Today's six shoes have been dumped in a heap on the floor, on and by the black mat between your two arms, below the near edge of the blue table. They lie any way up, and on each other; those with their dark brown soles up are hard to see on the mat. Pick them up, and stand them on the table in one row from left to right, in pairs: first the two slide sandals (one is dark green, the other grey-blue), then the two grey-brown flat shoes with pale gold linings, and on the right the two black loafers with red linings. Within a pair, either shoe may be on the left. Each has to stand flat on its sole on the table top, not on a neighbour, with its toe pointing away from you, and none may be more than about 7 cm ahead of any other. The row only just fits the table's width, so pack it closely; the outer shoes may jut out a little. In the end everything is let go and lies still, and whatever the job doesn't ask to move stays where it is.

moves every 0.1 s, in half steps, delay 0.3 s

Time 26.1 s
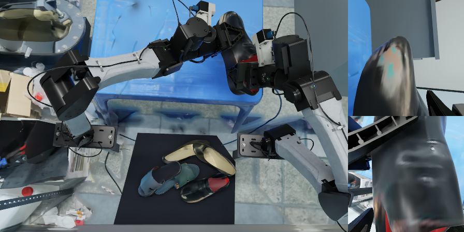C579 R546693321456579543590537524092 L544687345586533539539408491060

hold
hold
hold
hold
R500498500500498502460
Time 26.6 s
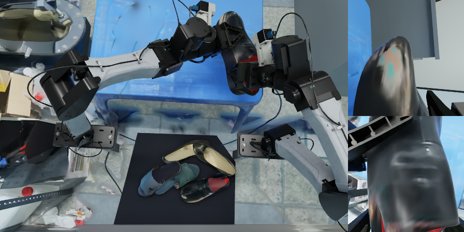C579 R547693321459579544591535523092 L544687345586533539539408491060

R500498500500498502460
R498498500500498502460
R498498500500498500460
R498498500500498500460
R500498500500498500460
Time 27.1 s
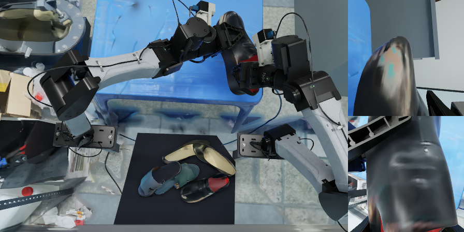C579 R547693321459579545591535522072 L544687345586533539539408491060

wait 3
R498496500
R498496500
hold
R498496500
R498496500
R498496500
R498496500
R498496500
R498496500
hold
hold
L500502500500500500524
L500502500500500500524
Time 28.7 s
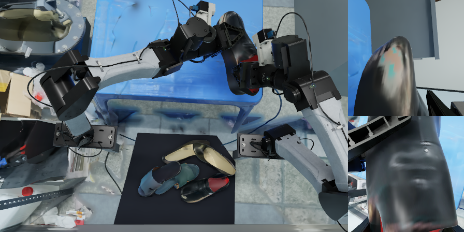C579 R547693321459580544591535523072 L544687345586533539539408491060

L498504498500500502520
R500494502 L496510497
R500494502 L496510497
R498494502 L496510497
R498494502 L471508484
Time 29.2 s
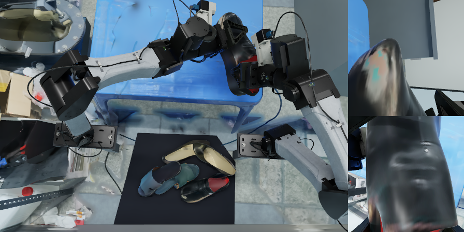C579 R547694321459581542591534524072 L544685345587532539538408491083

R500494502 L445506470497500505500
R500496502 L432506464497500505500
R502496502 L420504459499500506500
R503498505 L414506460498500508500
R505498505 L429512469498500508500
R518486524506510493490 L432514472498502508500
R528476542509514487490 L429520469498502510500
R542494553504520480490 L444524476496502509500
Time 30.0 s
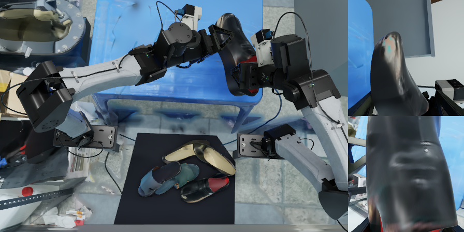C579 R546694320457580542590536524072 L532680339586531539538408490083

R552518553497524473490 L470528488496502507500
R559544551490524467490 L489542496496502509500
R563550552487524465490 L493546496496502511500
R553532541493520472490 L492546498496502511500
R553530541496520471490 L494544499496502511500
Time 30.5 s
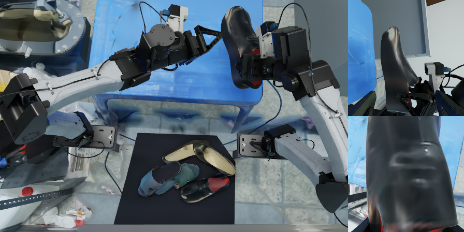C579 R552697328471586543596526512072 L525675336587529540536407489083

R556532544494522468490 L498540502494502509500
R548528536495518474490 L498540502494502509500
R542536525497516477490 L500538502494502509500
R531536517500512482490 L501534504496502509500
R529546510495512483490 L501530504496500507500
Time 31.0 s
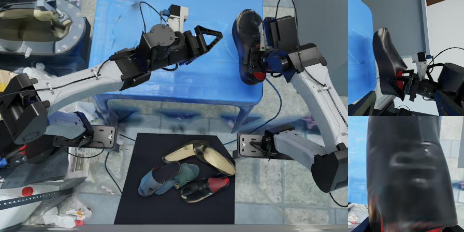C579 R561707334492593535600509500072 L526676336587529540536407490083

R527550495489510483490 L499528504496500507500
R523552488491508486490 L499526504496500507500
R520546490494506489490 L499526504496500507500
R518544489496506491490 L497526504496500507500
R517544487494506491490 L497530504496500507500
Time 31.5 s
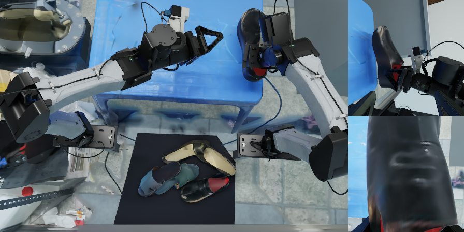C579 R563711338499593536600503496072 L526677336587530539536407490083

R515542487494504491490 L498526502497500505500
R517540487494504491490 L496520501
R517540487493504493490 L496516499
R517540487493504493490 L496514499
R515534487493504493490 L496514497
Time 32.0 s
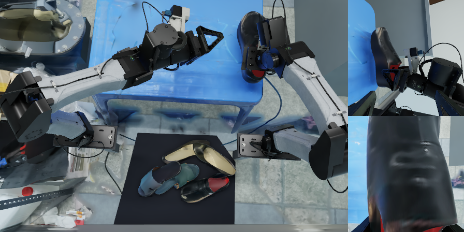C579 R563715338499593537600503495072 L526678337586531539538408491083

R515528487493504493490 L496514497
R515524489493504493490 L496514497
R515522489493504493490 L496514497
R515522489495504493490 L498508498
R513518488495502493490 L500504500
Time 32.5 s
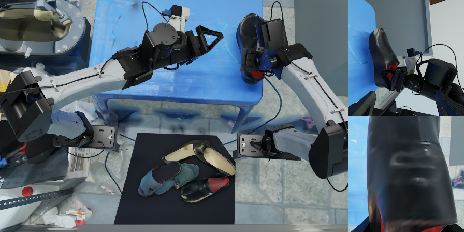C579 R563717338499593536600503495072 L526679337586532539538408491083

R510510492497502493490
R506504499
R504502499
hold
hold
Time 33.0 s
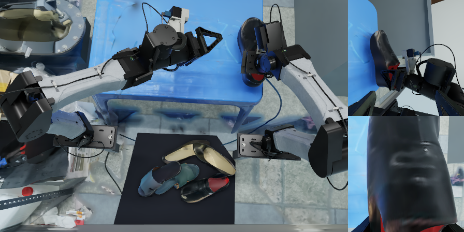C579 R565720337503594535600499493072 L526680337586533539539408491083

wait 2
R498518502502500500490
R498538502504500499490
R500548500
R501546496
R500536498
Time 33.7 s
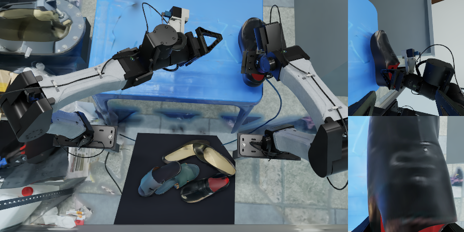C579 R565723337503593537600499493072 L526680337586533539539408491083

R498526500
R498514502
R498512502
R498512502
R498516502
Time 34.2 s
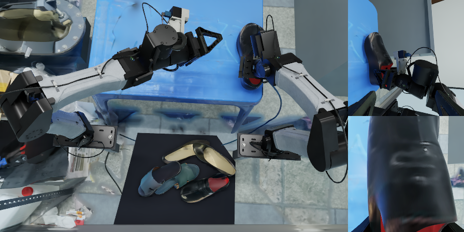C579 R565730336504593536600498493072 L526680337586533539539408491083

R498518500
R498518500
R498510500
R498504500
hold
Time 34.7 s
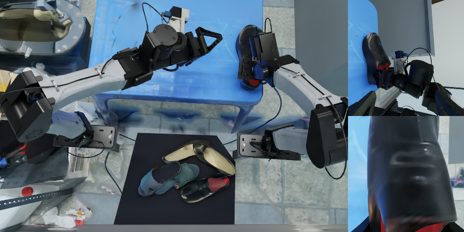C579 R565734337504593536600498493072 L526680337586533539539408491083

hold
hold
hold
hold
hold
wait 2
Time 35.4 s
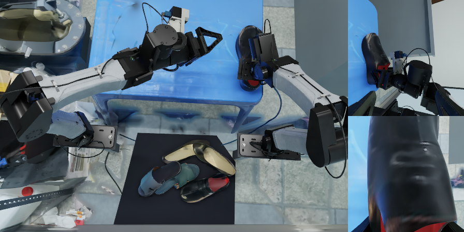C579 R565734337505593536600498493072 L526680337586533539539408491083

R498502500498500500522
R498502500498500500522
R498502500498500502518
R499502496
R498502498
hold
R496470499502500502500 L487490512498496502500
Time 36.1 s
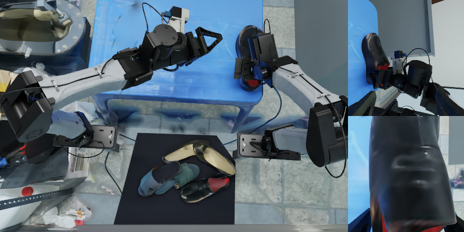C579 R565734337505593537600498493092 L526680337586533539539408491083

R492438500507500504500 L474480525498490502500
R485412511517500508500 L469466534498486500500
R483396513521500508500 L459448539499482496500
R486400499515500505500 L453434541499480496500
R489404492513500505500 L450422547502478492500
R483420482510492500500 L443424552501476494500
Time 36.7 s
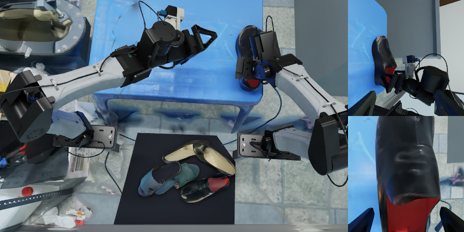C579 R565725335504593537600499493092 L521685341581541542546411498083

R477436475507482495500 L432438552498474498500
R473450470504478491500 L433446550496474499500
R470460465502476490500 L431446549498474500500
R467466461502474488500 L428446551500474502500
R467472461502474490500 L429448549500474502500
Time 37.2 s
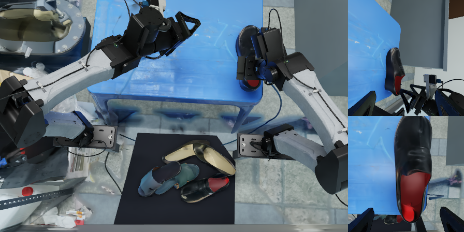C579 R560712329502593537600498501092 L508684350572550549552415510083

R468484459502474490500 L433456550499474504500
R464494454500474490500 L434466552499474506500
R468500455500476490500 L441472549499476506500
R469514453498476489500 L444470546499478506500
R470526449496474489500 L448474543498480508500
